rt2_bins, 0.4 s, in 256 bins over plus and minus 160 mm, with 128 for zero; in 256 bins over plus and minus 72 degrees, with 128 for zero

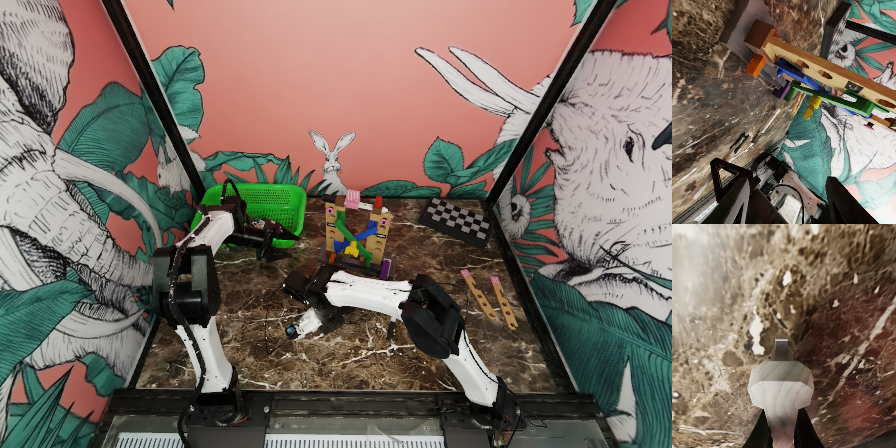R 221 70 37, 11 -7 -99, 87 49 7, 13. L 383 180 174, 8 -88 -46, 43 -39 82, 55. Camera -122 54 879, 64 0 -77, 1 -100 1

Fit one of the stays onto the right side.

0 128 128 121 128 128 128 255 128 128 127 128 128 128 103
